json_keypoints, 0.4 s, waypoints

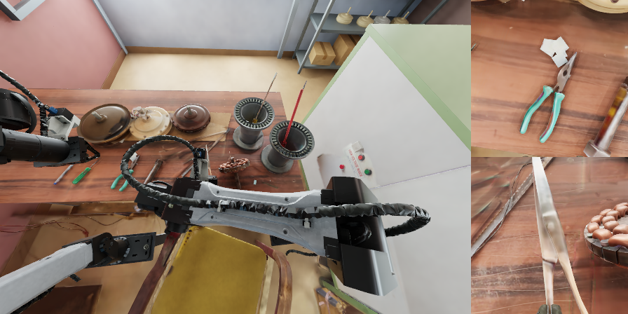R 192 13 120, 59 -7 -81, -13 -99 -1, 4. L 273 349 182, 32 3 -95, 9 -100 0, 29. Camera 53 -57 588, 41 -8 -91, -9 -99 5
{"right": {"points": [121.8, 21.4, 216.4, 194.0, 25.2, 119.8, 190.9, 1.6, 119.6]}, "left": {"points": [234.4, 345.4, 295.7, 275.0, 324.8, 182.0, 270.5, 373.6, 182.1]}}

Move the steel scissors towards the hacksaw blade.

{"right": {"points": [153.8, 98.2, 115.9, 213.8, 62.5, 17.8, 204.0, 45.3, 20.1]}, "left": {"points": [234.6, 345.4, 295.8, 275.2, 324.5, 182.1, 270.6, 374.0, 182.2]}}
